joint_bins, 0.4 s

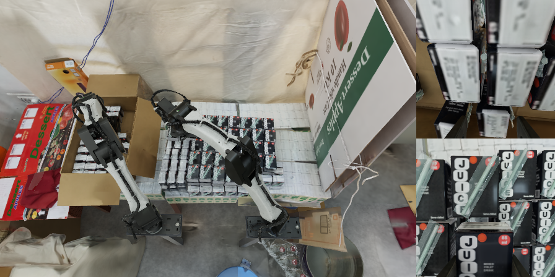R joints 50 132 126 -72 17 51, 355 117 189, 34 -5 -94, -6 -100 3, 48. L joints 32 139 115 -71 6 -62, 389 453 81, -1 -13 -99, 100 7 -2, 49. Camera -124 21 1041, 47 1 -88, 2 -100 0

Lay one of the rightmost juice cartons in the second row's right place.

127 130 129 130 128 127 118 128 130 128 130 128 128 136
